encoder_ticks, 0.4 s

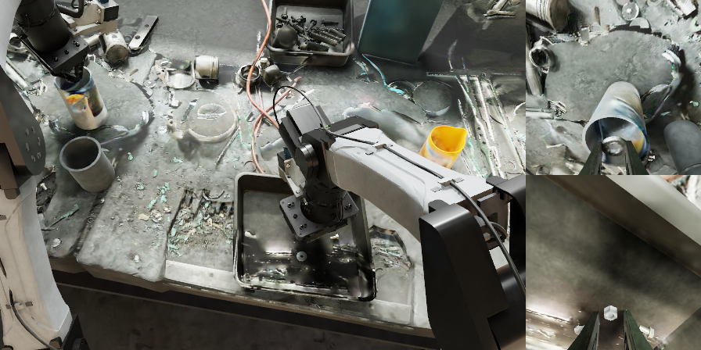R joints 33 110 72 -54 -2 -2, 276 -58 22, -5 1 -100, 57 -82 -3, 24. L joints 17 132 129 -81 0 52, 447 377 124, 9 3 -100, -56 -82 -8, 23. Camera -3 -3 707, 47 5 -88, 16 -99 3
2420,3301,2863,1437,2027,2023,24,2243,3548,3515,1121,2047,2635,23

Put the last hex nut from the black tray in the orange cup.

2420,3307,2863,1440,2026,2023,0,2242,3569,3514,1120,2045,2635,38
